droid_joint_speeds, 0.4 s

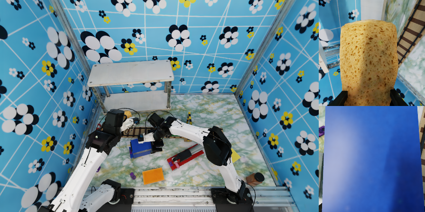R joints 51 126 101 -46 -23 -49, 257 123 71, -12 48 -87, 97 23 -1, 94. L joints -18 58 62 -45 -29 70, 297 296 273, 76 27 -58, -57 -14 -81, 55. Camera -115 62 894, 64 1 -77, 0 -100 -1

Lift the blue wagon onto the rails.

[0.00, 0.00, 0.00, 0.02, 0.01, 0.01, 0.27, 0.00, 0.00, 0.00, 0.00, 0.00, 0.00, 0.53]
